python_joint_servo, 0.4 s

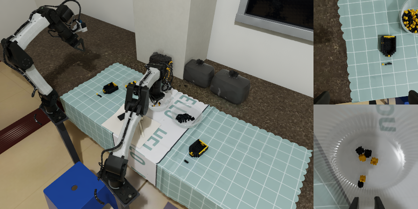R joints 26 151 144 -80 -6 33, 455 -73 46, 1 11 -99, -12 -99 -11, 18. L joints 14 77 98 -84 7 11, 274 356 310, 46 -1 -89, 2 -100 2, 94. Camera -197 -759 921, 51 52 -69, 71 -70 0
right.servo_j([0.453, 2.630, 2.517, -1.404, -0.098, 0.577])
right.gripper.move(0.018)
left.servo_j([0.238, 1.351, 1.704, -1.467, 0.120, 0.188])
left.gripper.move(0.094)

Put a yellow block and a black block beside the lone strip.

right.servo_j([0.452, 2.650, 2.522, -1.376, -0.172, 0.671])
